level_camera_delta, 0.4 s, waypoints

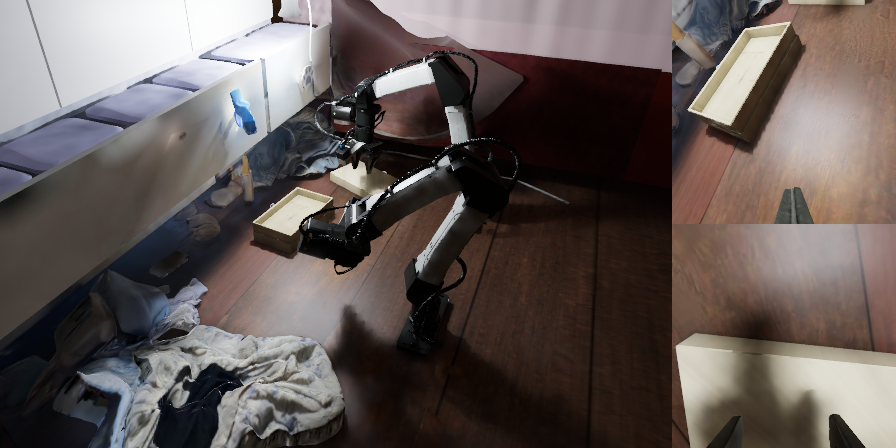R 78 759 1424, -4 100 -8, -75 2 66, 50. L -7 729 993, -16 48 86, 91 40 -6, 0. Camera 851, 0 56 83, 100 0 0

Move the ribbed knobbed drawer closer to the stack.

R583529602509511492501 L500500500
